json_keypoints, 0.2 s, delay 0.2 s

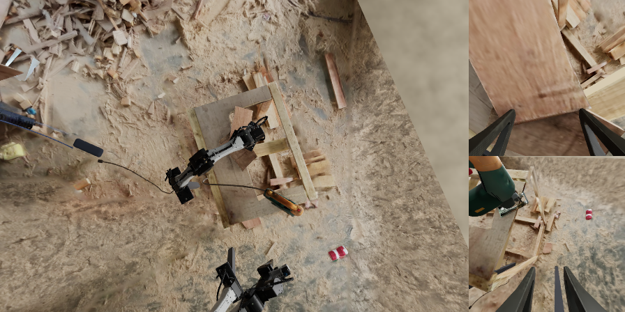R 262 -277 903, 59 11 -80, 5 -99 -10, 40. L 444 359 763, 3 22 -98, 57 -81 -16, 90. Camera 280 156 2164, 6 10 -99, 88 -48 0
{"right": {"points": [191.5, -290.3, 999.0, 260.4, -246.6, 905.9, 263.6, -306.5, 899.7]}, "left": {"points": [440.4, 332.8, 879.7, 475.8, 314.2, 753.8, 412.9, 403.3, 771.4]}}

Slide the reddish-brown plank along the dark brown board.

{"right": {"points": [191.4, -290.4, 999.0, 260.3, -246.5, 906.0, 263.6, -306.6, 899.8]}, "left": {"points": [454.8, 355.8, 858.8, 488.2, 351.4, 730.9, 406.3, 422.1, 755.2]}}
